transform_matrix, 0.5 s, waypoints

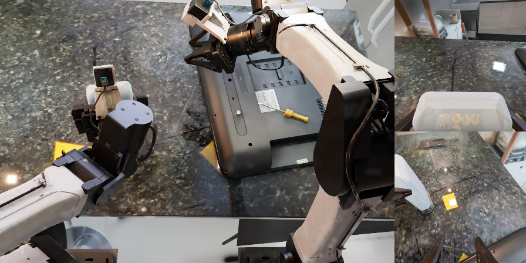R 419 -26 167, 17 80 -57, 97 -22 -2, 42. L 322 139 143, 89 24 -39, 22 -97 -10, 89. Camera 3 -6 716, 39 -5 -92, -1 -100 5
right matrix: 0.141 0.975 0.175 0.419 0.551 -0.224 0.804 -0.026 0.822 -0.017 -0.569 0.167; gripper: 0.042
left matrix: 0.401 0.225 0.888 0.322 0.001 -0.970 0.245 0.139 0.916 -0.097 -0.389 0.143; gripper: 0.089

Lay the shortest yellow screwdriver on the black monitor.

right matrix: 0.134 0.975 0.176 0.419 0.552 -0.221 0.804 -0.026 0.823 -0.011 -0.568 0.168; gripper: 0.043
left matrix: 0.397 0.229 0.889 0.318 0.069 -0.973 0.220 0.153 0.915 -0.026 -0.402 0.131; gripper: 0.049
